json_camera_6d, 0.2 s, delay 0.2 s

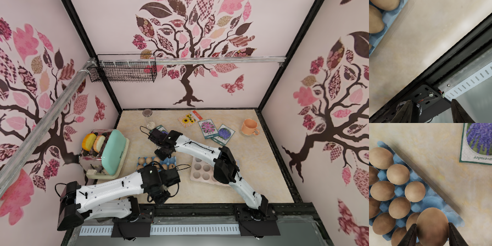R -122 180 861, -26 42 87, 69 -54 47, 39. L -117 351 708, 0 65 76, 72 53 -45, 50. Camera 888, -1 -64 -77
{"right": {"position": [-0.122, 0.180, 0.861], "rotation": [-0.673, -0.724, 0.152, 0.692, -0.544, 0.474], "gripper": 0.039}, "left": {"position": [-0.117, 0.351, 0.708], "rotation": [0.697, -0.546, 0.464, 0.717, 0.532, -0.451], "gripper": 0.050}}

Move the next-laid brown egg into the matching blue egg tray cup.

{"right": {"position": [-0.121, 0.185, 0.865], "rotation": [-0.676, -0.719, 0.163, 0.693, -0.545, 0.472], "gripper": 0.034}, "left": {"position": [-0.116, 0.351, 0.708], "rotation": [0.697, -0.547, 0.464, 0.717, 0.532, -0.450], "gripper": 0.049}}
